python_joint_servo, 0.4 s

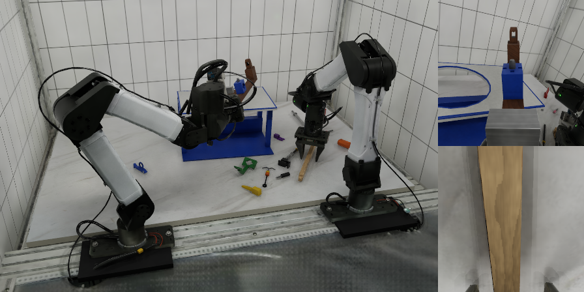R joints 5 97 55 -48 -1 40, 270 -278 16, -1 1 -100, -58 -82 0, 44. L joints -71 68 32 36 -41 -15, 220 3 266, 86 -51 -1, -49 -83 26, 24. Camera -759 259 685, 85 -19 -49, -22 -98 0
right.servo_j([0.092, 1.686, 0.952, -0.839, -0.012, 0.702])
right.gripper.move(0.044)
left.servo_j([-1.232, 1.189, 0.558, 0.632, -0.716, -0.263])
left.gripper.move(0.024)

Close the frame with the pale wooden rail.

right.servo_j([0.092, 1.686, 0.948, -0.833, -0.012, 0.702])
right.gripper.move(0.000)
left.gripper.move(0.000)
